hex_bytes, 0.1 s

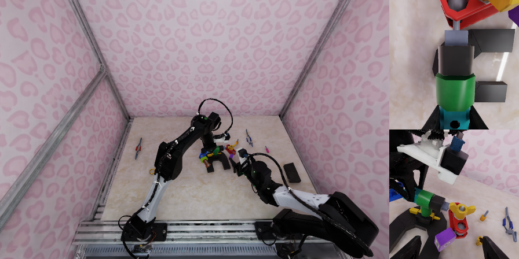R 210 731 446, -35 26 90, 90 -19 40, 68. L 84 775 526, 22 97 5, 17 1 -98, 30. Camera 872, -1 75 66, 100 1 0

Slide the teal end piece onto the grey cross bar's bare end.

81080A83580380F82842B800800800800800800FFF
